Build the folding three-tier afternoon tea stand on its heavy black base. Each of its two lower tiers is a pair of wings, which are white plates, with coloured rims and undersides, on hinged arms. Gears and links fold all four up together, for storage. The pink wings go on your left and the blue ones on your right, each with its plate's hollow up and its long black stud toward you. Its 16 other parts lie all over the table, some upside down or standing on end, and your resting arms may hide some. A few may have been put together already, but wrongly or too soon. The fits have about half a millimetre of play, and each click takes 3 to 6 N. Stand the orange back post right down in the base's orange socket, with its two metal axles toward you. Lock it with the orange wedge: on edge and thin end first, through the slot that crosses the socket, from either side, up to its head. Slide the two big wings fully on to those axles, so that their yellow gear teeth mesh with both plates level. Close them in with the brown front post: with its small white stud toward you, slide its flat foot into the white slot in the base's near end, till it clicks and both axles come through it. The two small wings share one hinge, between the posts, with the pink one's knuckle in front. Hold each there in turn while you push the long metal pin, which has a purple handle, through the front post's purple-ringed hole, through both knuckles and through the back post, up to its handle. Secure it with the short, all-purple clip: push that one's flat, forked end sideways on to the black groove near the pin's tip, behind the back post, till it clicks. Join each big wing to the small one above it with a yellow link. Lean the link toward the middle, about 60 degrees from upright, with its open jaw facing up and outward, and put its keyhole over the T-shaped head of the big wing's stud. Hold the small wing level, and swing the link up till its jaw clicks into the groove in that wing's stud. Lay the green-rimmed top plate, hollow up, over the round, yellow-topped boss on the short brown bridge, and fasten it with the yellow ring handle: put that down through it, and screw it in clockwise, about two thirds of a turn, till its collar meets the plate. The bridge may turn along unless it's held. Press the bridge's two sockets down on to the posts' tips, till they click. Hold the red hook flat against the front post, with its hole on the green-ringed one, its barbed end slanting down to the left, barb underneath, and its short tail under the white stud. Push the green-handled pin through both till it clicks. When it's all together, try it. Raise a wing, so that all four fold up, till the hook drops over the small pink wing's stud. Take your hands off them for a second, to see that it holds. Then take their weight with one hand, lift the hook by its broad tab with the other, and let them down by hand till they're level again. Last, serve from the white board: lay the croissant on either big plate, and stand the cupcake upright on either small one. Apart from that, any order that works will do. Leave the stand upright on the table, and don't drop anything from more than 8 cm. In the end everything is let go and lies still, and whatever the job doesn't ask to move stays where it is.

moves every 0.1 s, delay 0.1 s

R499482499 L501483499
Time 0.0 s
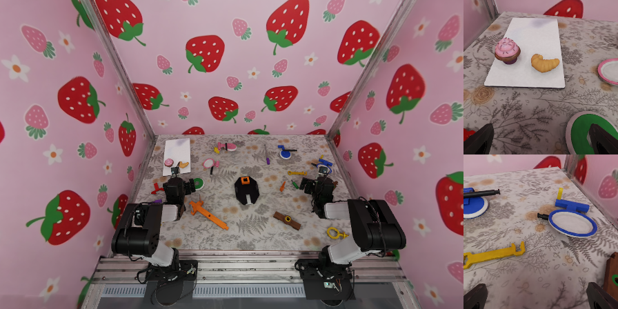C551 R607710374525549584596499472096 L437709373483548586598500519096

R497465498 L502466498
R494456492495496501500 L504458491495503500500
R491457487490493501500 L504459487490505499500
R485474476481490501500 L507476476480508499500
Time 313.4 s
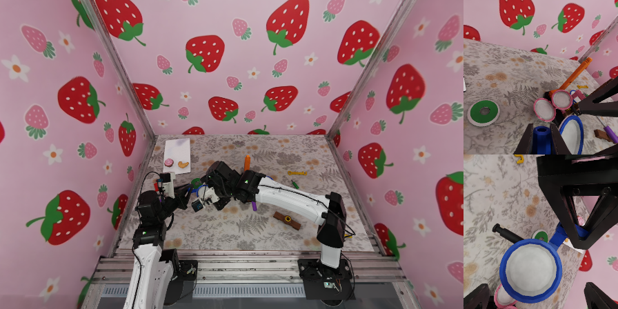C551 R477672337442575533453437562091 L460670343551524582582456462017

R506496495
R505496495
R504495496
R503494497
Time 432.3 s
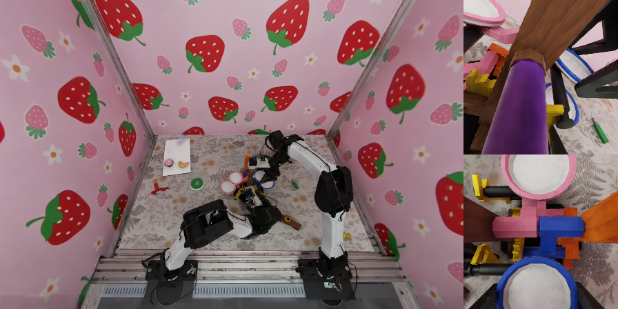C551 R535696370452587492489503599069 L534706354507526596584446509013

hold
hold
R501501500500500500490 L500500500500499501490
R500501500500500501490 L501500501500498502490
L501499501500498504490
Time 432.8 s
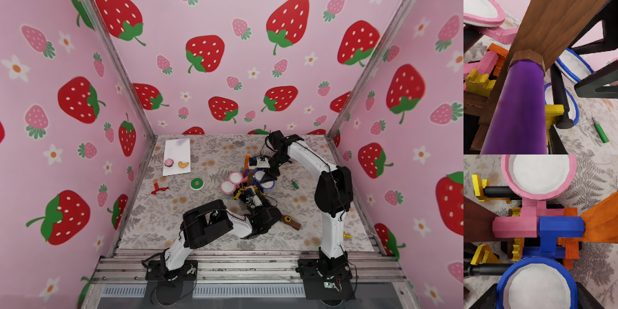C551 R535696370452587492489503599069 L534706354507527596584447509013

L502499501500498506490
L502499501500498507490
L502499501500498507490
L501499501501498505490
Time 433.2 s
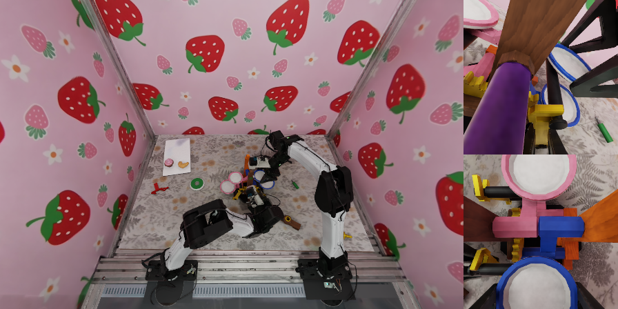C551 R535696370451587492489503599069 L535706355505528596587452509013

L501499500501498503490
L500500500501498502490
L500500501502498502490
hold
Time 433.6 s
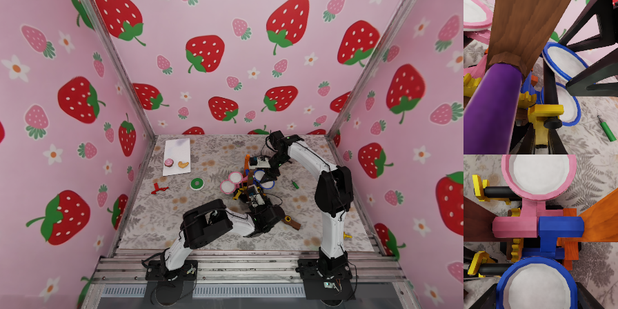C551 R535696370451587492489503599069 L535706355505529596588454510013

hold
hold
hold
hold
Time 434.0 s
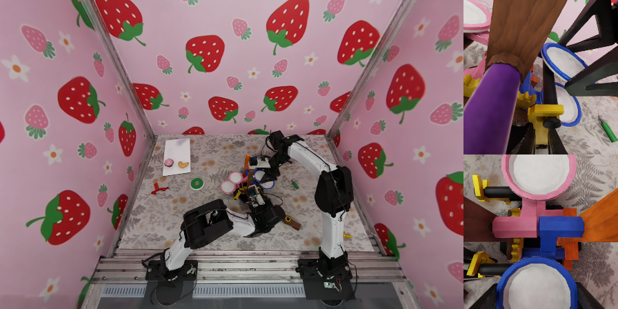C551 R535696370451587492489503599069 L535706355504528596589455510013

hold
hold
hold
hold
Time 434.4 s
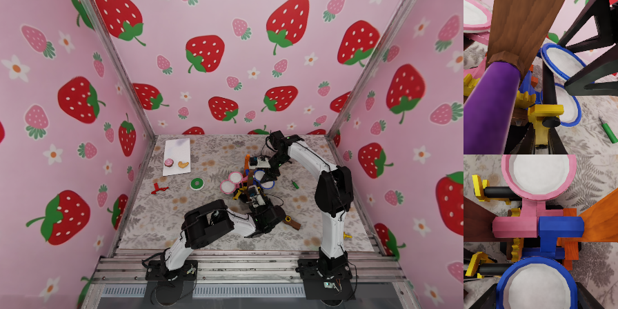C551 R535696370451587492489503599069 L536706354503527596589455510013

hold
L501500500499501500490
R499500500
L502499500498502503490
L503499500498502505490
L504499500498501506490
L505498499498501507490
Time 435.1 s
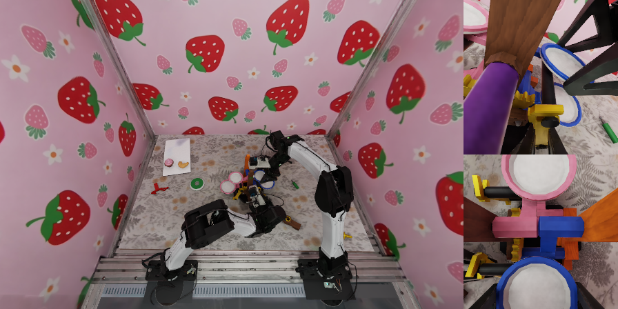C551 R535696370451587492489503599069 L536706355502528596590457510013

L504499500498501507490
L502499500498501507490
L501499500499500505490
L501499500499501504490
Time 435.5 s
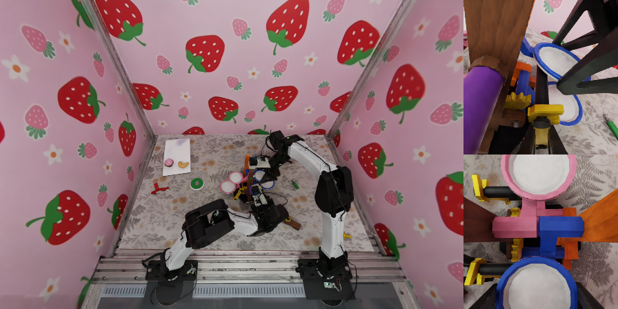C551 R535696370451587492489503599069 L537705355501529596592463510013

L501499500499501503490
hold
L501499500499501503490
R499500500499500500514 L501499500499501503524
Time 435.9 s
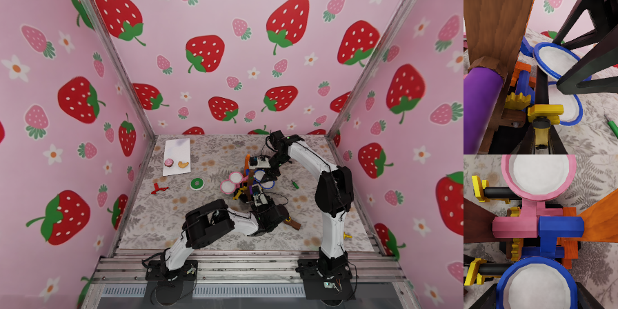C551 R536696370451587492489502599069 L537705355501529596593464511013

R499500500499500500514 L501500500499501502524
R499500500500500500513 L501500500500500501519
R499499502
R499498503
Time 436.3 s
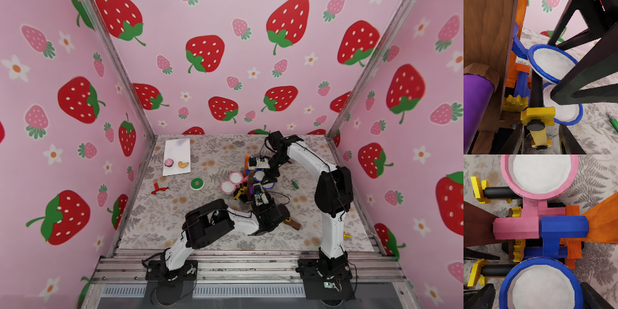C551 R535696369453588492490504599081 L537705355500530595594468510036

R499498503501498502500
R499498503
R499498502
R502490502502499502500 L498498489500499497500
R506483503 L498494478501499496500
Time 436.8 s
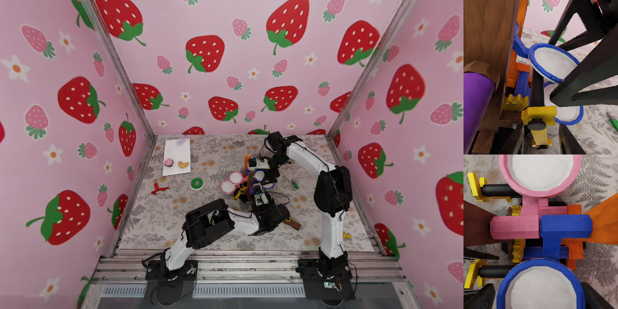C551 R535697369453588491489505599081 L537705355500530595594467510036

R511475503 L490487472498500497500
R515469503 L481480470495500499500
R512475500 L472472478492500499500
R507484496 L470470483491500499500
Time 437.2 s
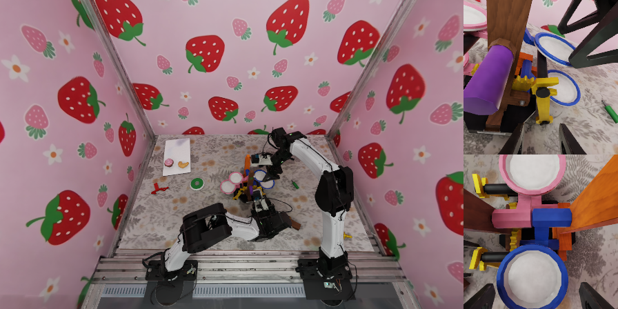C551 R538692372453588494490502599081 L536703347502533594593466510036

R502492493 L468478485489501501500
R500493494 L468486485487502504500
R499493496 L468490484485502505540
R499493497 L468490484485503505540
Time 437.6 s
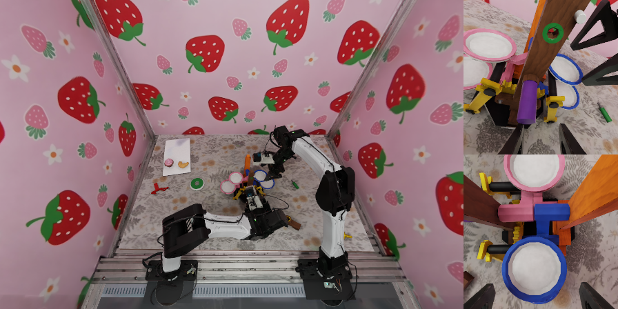C551 R540691371453588493489503599081 L529694343503540591593465513045

R499493498 L462488483483503505540
R499494499 L456486483481504505521
R500494500 L464491486484503504512
R500494500 L461494487483503505500
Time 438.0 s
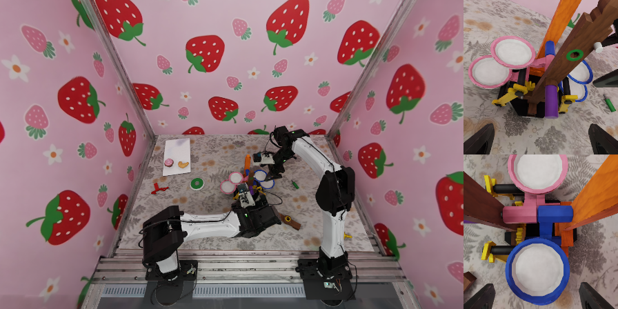C551 R539690371452587491489504599081 L520688339504552585594468515095

R500495500 L458498488480504506500
R500495500 L458498489480504506500
R500496501 L454498492479505505500
L454502493478507506500
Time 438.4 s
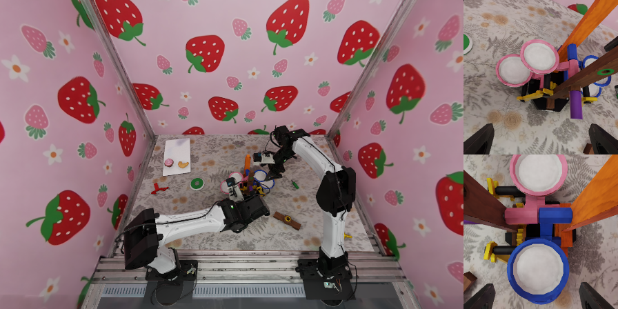C551 R539689370452587492489503599081 L509684338504565576594472519095

L460505494480507506500
L461510497479508506500
L463514500478509505500
L464514503479509504500
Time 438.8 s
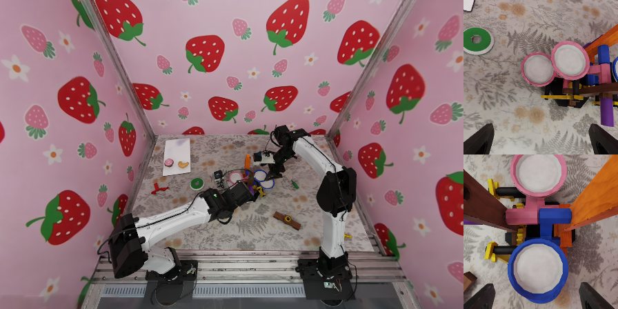C551 R539689370452587492489502599081 L496685341502578563595479523095

L467514505481510502500
L472514507482511501500
L472515512482511500500
L483512507486510500500
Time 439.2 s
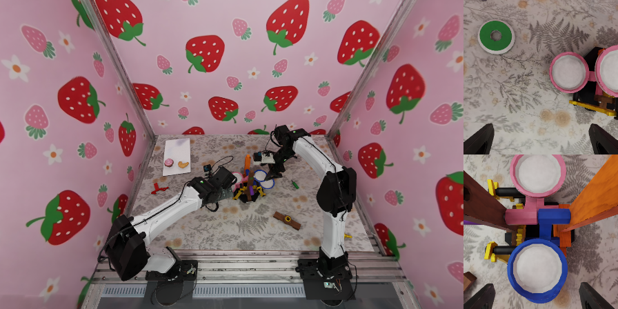C551 R539688371452587493489502599081 L483690346500588547596487525095

L487513510487510500500
L487514513488510499500
L481516520487509499500
L485512515490507499500
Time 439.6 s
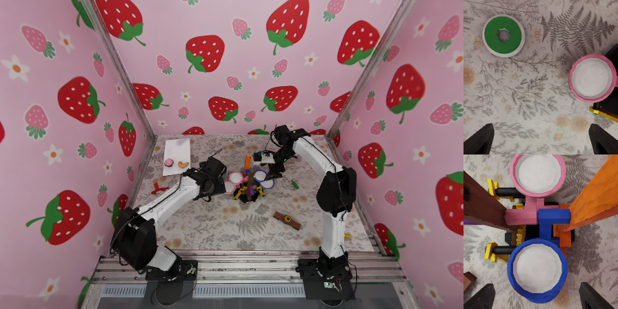C551 R539688371452587493489502599081 L476696351500594534597492523095

L488512515491508498500
L487512517490508498500
L482516523489507498500
L485513516491506499500
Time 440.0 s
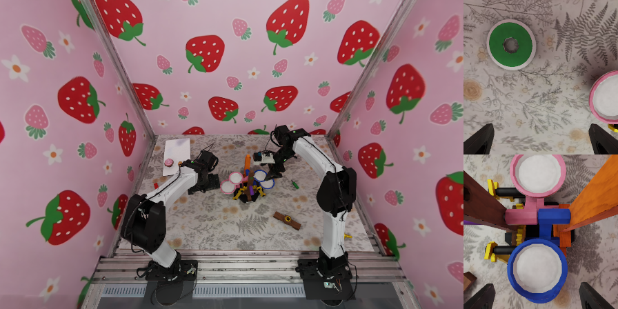C551 R539688371452587493489502599081 L469701358500597524598495521095

L487514514491507498500
L487514516491507498500
L485516522490506498500
L485513517491505499500
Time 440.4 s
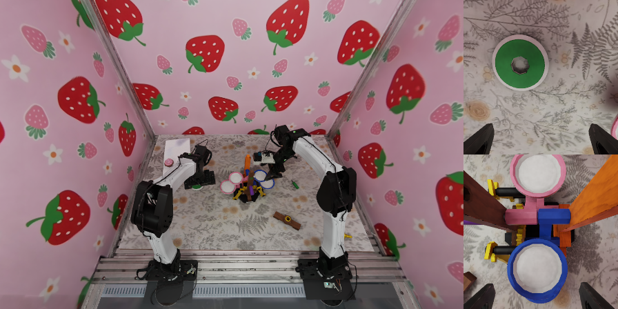C551 R539688371452587493489502599081 L463707366500599515598498518095

L489510511492505499500
L493507507493505498500
L493507507494504498500
L492507505494503498500
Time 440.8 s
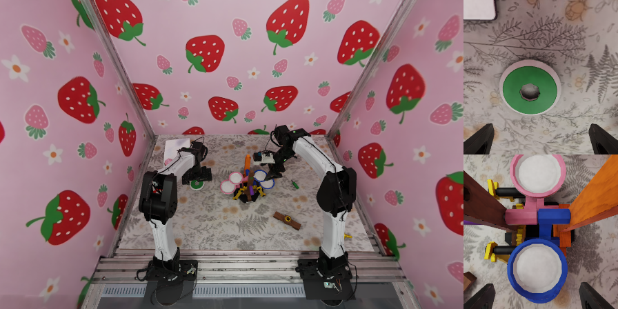C551 R539688371452587493489502599081 L459712372499600508599500516095

L493506503494503498500
L496503502495503498500
L497502501495502498500
L497502500495502498500
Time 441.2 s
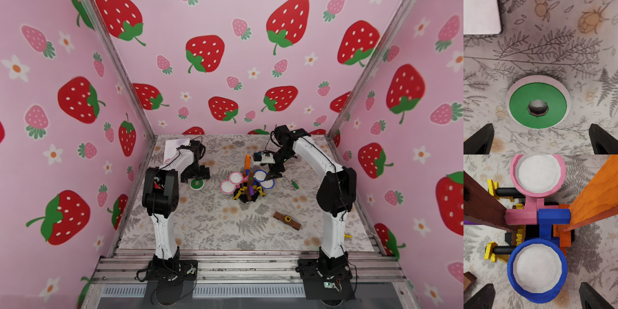C551 R539688371452587493489502599081 L456715375498600504599501515095

L497503500495502498500
L496503500495502498500
L498501498496501498500
L499499497497501498500
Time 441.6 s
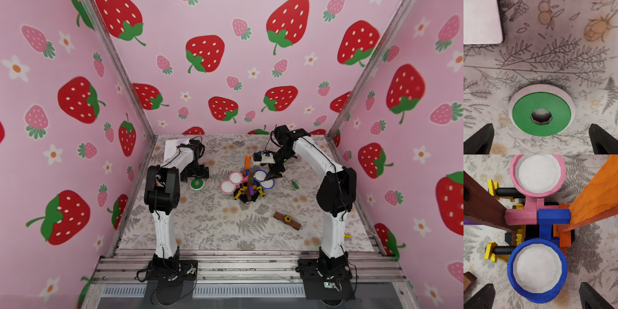C551 R539688371452587493489502599081 L455716377498600502599502514095

L501498495498501497500
L501498496498501497500
L501498496498501497500
L501498496498501498500
L501498496
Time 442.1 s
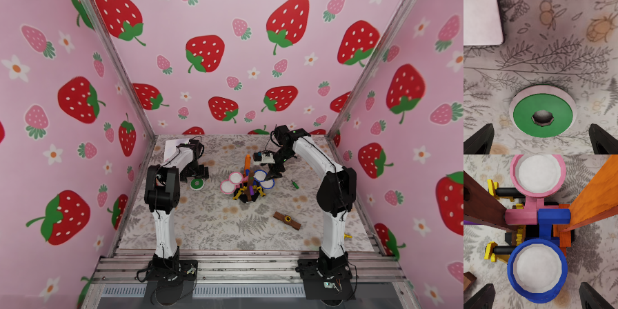C551 R539688371452587493489502599081 L455717377498600501599502514095

L501498497
L501498499
L500498500
L500498501
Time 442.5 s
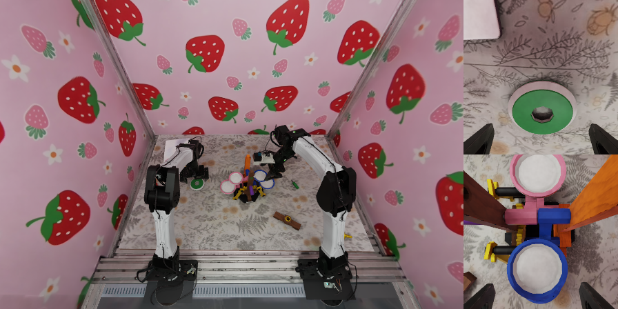C551 R539689371452587493489502599081 L455717376499600499599501513095

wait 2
L500505500
L501510501
L501513501500499500500
L501516500
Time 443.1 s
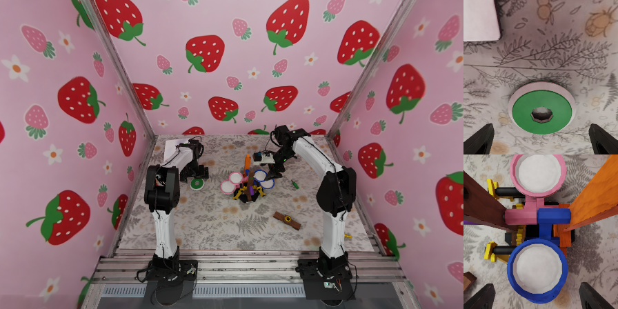C551 R539689371452587493489502599081 L455716376500600500599500513095

L501519498
L501521496
L501518496
L501517497
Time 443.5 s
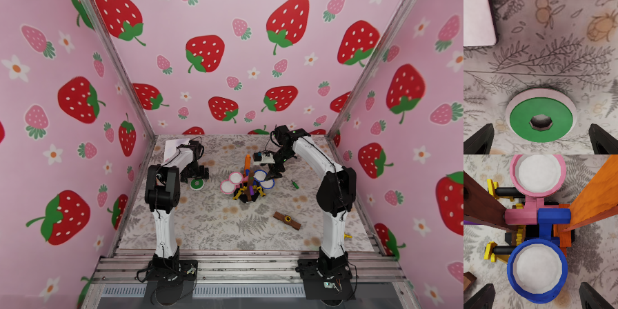C551 R539689371452587493489502599081 L455719377500600500599500513095

L501517498
L501517497
L501515496
L501512496
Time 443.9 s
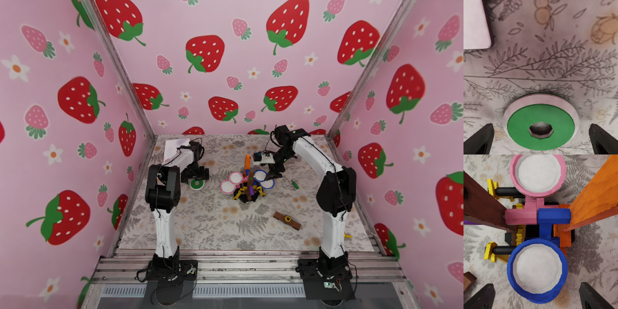C551 R539689371452587493489502599081 L455721377500600501599500513095

L501511496
L501510496
L501511495
L501509496
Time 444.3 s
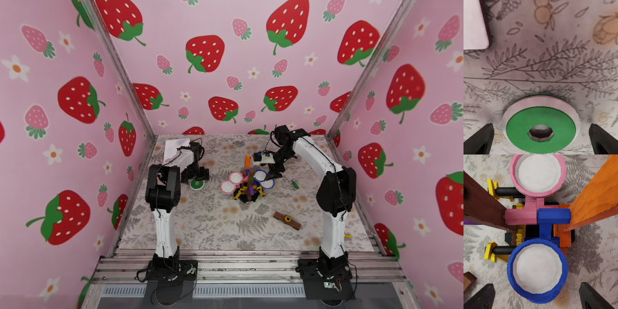C551 R539689371452587493489502599081 L455722377500600500599500513095

L501506498
hold
hold
hold
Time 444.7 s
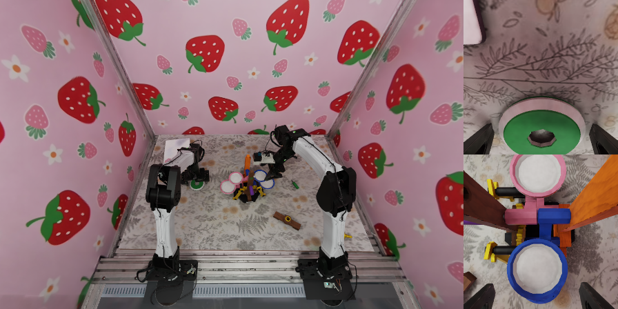C551 R539689371452587493489502599081 L455723376500600499599500513095

L500501500500499500495
L500501500500499500495
L500501499500500500494
L500501499500500500494
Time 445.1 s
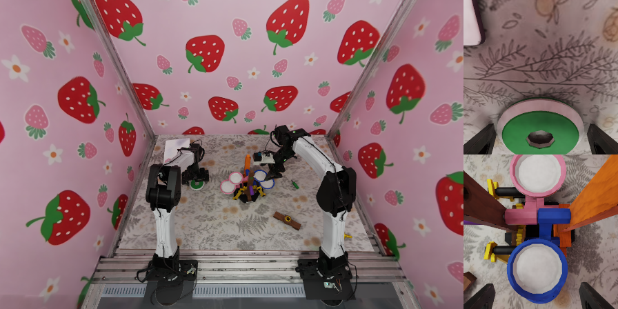C551 R539689371452587493489502599081 L455723376500600500599500514091

L500501499500500500494
L499501499500500500494
L499501499500500500494
L500501499500500500494
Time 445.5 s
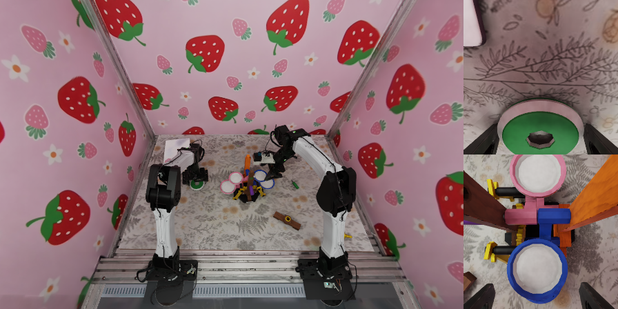C551 R539689371452587493489502599081 L455723376500600500599500514082

L500501498500500500494
L500501498499500500494
L500501498499500500495
L500501498499500500495
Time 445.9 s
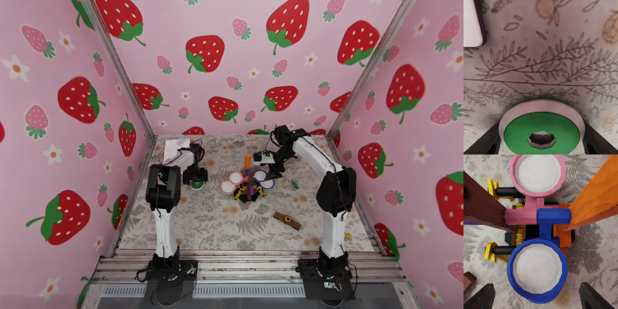C551 R539689371452587493489502599081 L455723376500600500599500514079

L500501498499500500507
hold
hold
hold
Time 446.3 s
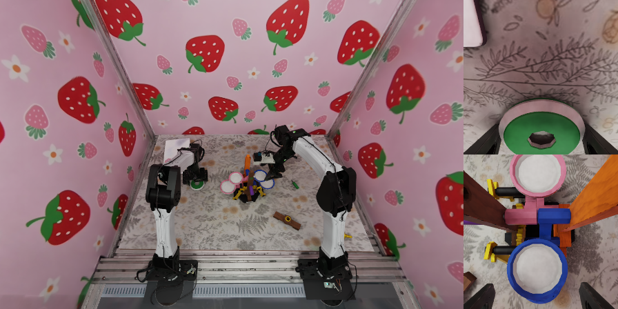C551 R539689371452587493489502599081 L455723376500600500599500514079

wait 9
L499493498
L500486498
L500480498
L500473499
L500474502
L501475508504500500500
L502478511506500499500
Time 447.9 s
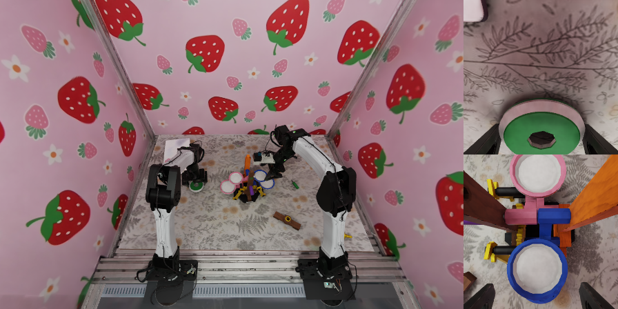C551 R539689371452587493489502599082 L455722373499600494599502514079

L502479512507500499500
L502479514507500499500
L502479514507500499500
L501480513507500499500
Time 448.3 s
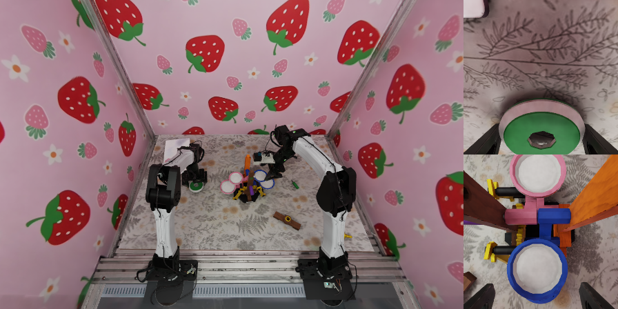C551 R539689371452587493489502599082 L455721373499600494599502514079

L501484509506500499500
L501488505504500500500
L501493504
L500498502
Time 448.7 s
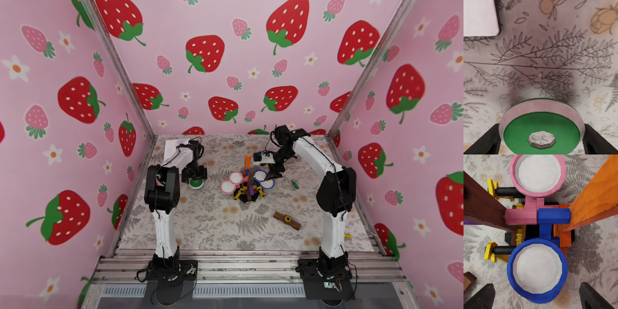C551 R539689371452587493489502599082 L455717375500600499599500515079

hold
hold
hold
R498495513502501505514 L507497504502501493500
R495491526503502511514 L514493509505502485500
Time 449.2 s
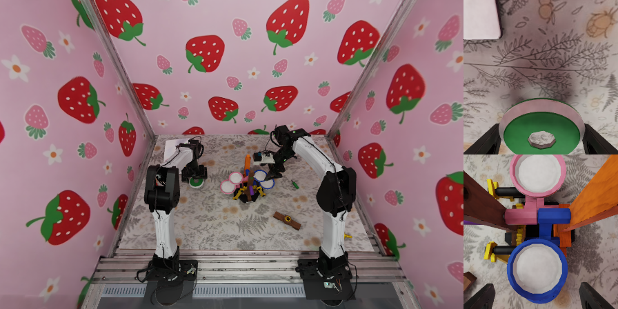C551 R539689371452587493489502599085 L455716376500600499599500515079

R491487538504502517508 L521489513507504480500
R487485542504501521500 L523487516509504477500
R486487531504500519500 L519490513507504482500
R480488529504498521500 L521491513507505481500
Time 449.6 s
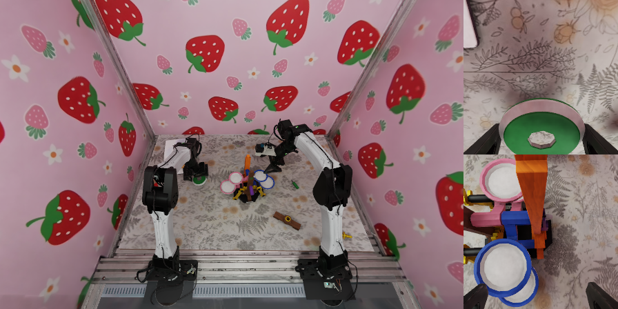C551 R539686382442581498493498600095 L460713379516599504598483514079

R476488530504497523500 L524492514507506479500
R478489527505497520500 L520493512507505482500
R474496526504496521500 L520492514508505481500
R470500524504496522500 L523492516508505480500
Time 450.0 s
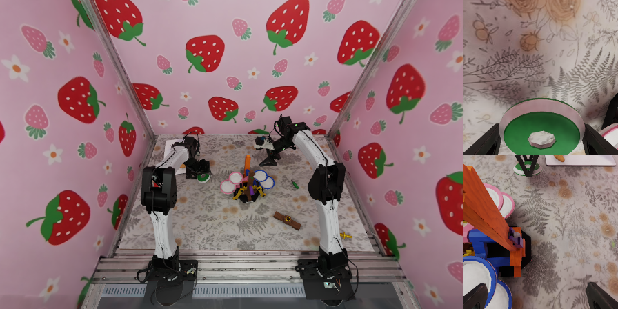C551 R534686391429571500494494600095 L466711381533594508594467510079

R471499522505496520500 L520494513507504482500
R468504521504496520500 L522494515507505481500
R464506520505495521500 L524495516508505479500
R468503517504495519500 L520498514507505482500
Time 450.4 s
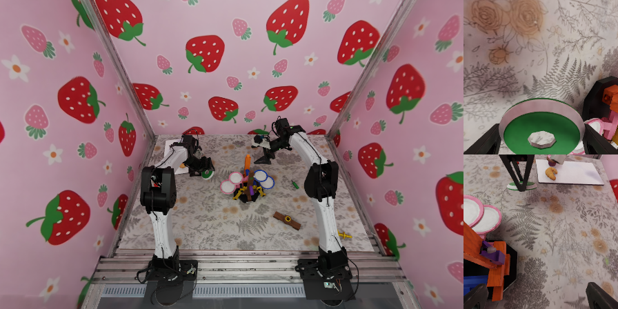C551 R528689398419559500493490599095 L471708385548587513587451506079

R464508514504494518500 L523501517507505480500
R462509513505494518500 L526503518507505477500
R459513512506493519500 L531506521507506475500
R457517510505492519500 L533508522507506473500
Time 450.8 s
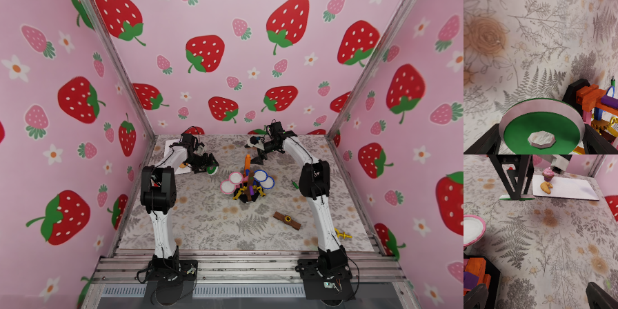C551 R519695403412547499491486599095 L477704390563576518577437498079

R468514506503493515500 L526509516505505479500
R469517504503493514500 L527506517506505479500
R470512505504493515500 L528505517506505478500
R473504505506494514500 L524506515505504481500
